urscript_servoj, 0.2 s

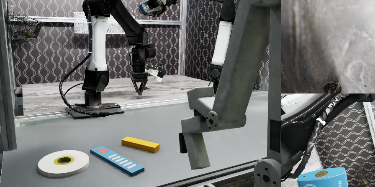R joints 42 81 98 -55 -56 -100, 157 19 401, -23 91 -34, 32 40 86, 40. L joints -64 93 55 -50 0 41, 118 60 37, 1 -2 -100, -97 25 -1, 37. Camera -944 541 271, 89 -41 -21, -42 -91 0
servoj([0.7257, 1.4224, 1.7055, -0.9646, -0.9815, -1.7468]) # right
rq_move(146) # right
servoj([-1.1220, 1.6208, 0.9593, -0.8766, -0.0003, 0.7189]) # left
rq_move(155) # left

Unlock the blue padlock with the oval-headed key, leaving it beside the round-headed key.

servoj([0.7256, 1.4257, 1.7058, -0.9654, -0.9814, -1.7479]) # right
rq_move(255) # right
servoj([-1.1223, 1.6636, 0.9290, -0.8395, 0.0006, 0.7103]) # left
rq_move(157) # left
